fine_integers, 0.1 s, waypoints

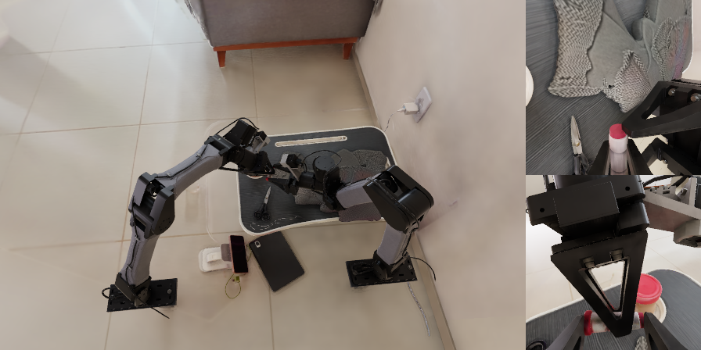R 329 -71 117, 41 89 -20, 91 -42 -1, 52. L 340 -57 111, -7 -68 -73, -31 -68 66, 14. Camera -135 -4 995, 46 -3 -88, -9 -100 -2
32942,-7103,11724,-16993,-10738,-13833,5193,34045,-5708,11053,23587,-4079,599,1406

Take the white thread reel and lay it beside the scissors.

32992,-7117,11801,-17003,-10692,-13941,5032,34055,-5701,11098,23634,-4120,404,918
